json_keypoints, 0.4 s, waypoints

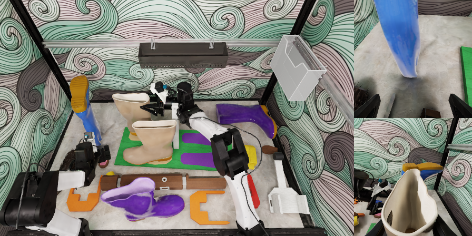R 476 92 277, 7 100 2, 99 -7 10, 54. L 379 341 64, 83 20 -52, 21 -98 -5, 94. Camera -127 -56 888, 64 1 -77, 0 -100 -1
{"right": {"points": [467.3, -27.8, 274.6, 439.0, 94.5, 273.2, 512.3, 89.3, 280.8]}, "left": {"points": [278.6, 316.4, 126.0, 390.3, 285.2, 61.4, 366.8, 396.2, 67.0]}}

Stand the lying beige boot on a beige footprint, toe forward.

{"right": {"points": [471.1, -29.9, 254.1, 462.7, 90.9, 252.9, 495.8, 88.7, 255.5]}, "left": {"points": [278.7, 316.4, 126.1, 390.4, 285.2, 61.5, 366.9, 396.2, 67.1]}}
